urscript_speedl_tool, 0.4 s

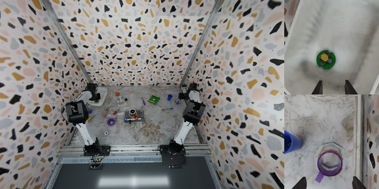R 432 784 614, -3 88 48, 100 0 5, 65. L -484 806 608, -23 88 41, 96 13 26, 33. Camera 898, 1 77 64, 100 -1 0

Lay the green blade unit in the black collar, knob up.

speedl(in_tool([0.000, 0.000, 0.000, 0.00, 0.00, 0.00]), a=5) # right
rq_move(79) # right
speedl(in_tool([0.000, -0.001, 0.025, -0.01, 0.00, 0.00]), a=5) # left
rq_move(171) # left
